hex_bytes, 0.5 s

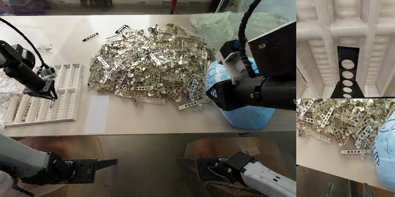R 198 307 166, -14 87 47, 96 0 28, 40. L -439 506 242, 3 99 -12, 100 -2 6, 17. Camera 568, 0 91 42, 100 0 0

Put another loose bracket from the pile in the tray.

80080080080080080090C74C6CA87880B7EF7A5FA4
